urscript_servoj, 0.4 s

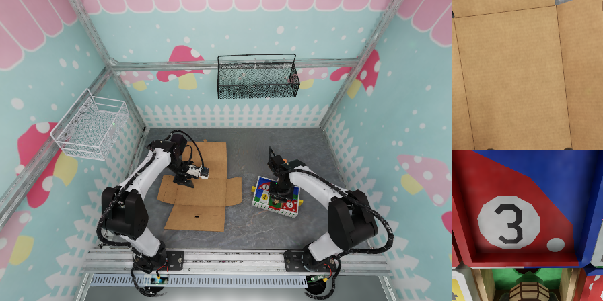R joints 22 93 62 -63 -3 39, 238 -198 60, -8 3 -100, -29 -96 0, 24. L joints -13 97 82 -73 22 87, 291 178 136, -5 -36 -93, -98 17 -1, 45. Camera -89 23 881, 59 1 -80, 1 -100 -1
servoj([0.3854, 1.6167, 1.0876, -1.0964, -0.0592, 0.6823]) # right
rq_move(190) # right
servoj([-0.2213, 1.6874, 1.4248, -1.2736, 0.3758, 1.5255]) # left
rq_move(134) # left

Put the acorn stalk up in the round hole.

servoj([0.3900, 1.6455, 1.0661, -1.0432, -0.0605, 0.6869]) # right
rq_move(205) # right
rq_move(135) # left
